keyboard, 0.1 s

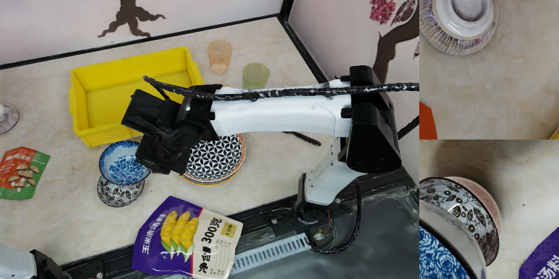R -128 569 253, -45 89 -2, 87 44 -22, 4. L -547 532 399, -18 86 48, 42 -38 83, 75. Camera 711, 0 87 50, 100 0 0

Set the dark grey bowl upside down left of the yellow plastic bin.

R> d4 w2 k1 j2 x4 L> d11 r4 s6 i3 e1 l2
